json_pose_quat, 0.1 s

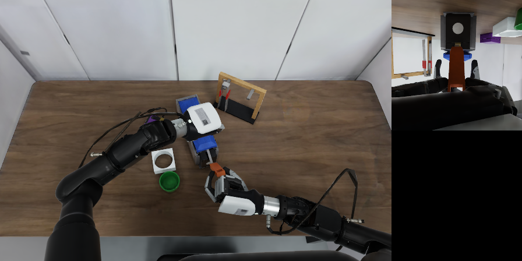R 311 -38 127, 92 25 -29, -27 96 -2, 23, tips -46 136 168, -42 174 165, -39 123 101, -55 122 97, -76 121 92. L 437 -2 109, 9 2 -100, 27 -96 0, 81, tips 33 104 180, 31 205 175, 27 120 107, 46 120 106, 66 124 106. Camera 71 40 828, 47 -2 -88, -4 -100 0
{"right": {"position": [0.311, -0.038, 0.127], "rotation": [0.593, -0.114, 0.793, 0.075], "gripper": 0.023, "thumb": [-0.046, 0.136, 0.168], "index": [-0.042, 0.174, 0.165], "middle": [-0.039, 0.123, 0.101], "ring": [-0.055, 0.122, 0.097], "little": [-0.076, 0.121, 0.092]}, "left": {"position": [0.437, -0.002, 0.109], "rotation": [0.004, -0.990, -0.135, -0.047], "gripper": 0.081, "thumb": [0.033, 0.104, 0.180], "index": [0.031, 0.205, 0.175], "middle": [0.027, 0.120, 0.107], "ring": [0.046, 0.120, 0.106], "little": [0.066, 0.124, 0.106]}}

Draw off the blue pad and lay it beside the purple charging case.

{"right": {"rotation": [0.593, -0.114, 0.794, 0.075], "gripper": 0.000}, "left": {"position": [0.437, 0.001, 0.094], "rotation": [0.009, -0.989, -0.139, -0.041], "gripper": 0.073, "thumb": [0.033, 0.107, 0.180], "index": [0.031, 0.202, 0.175]}}
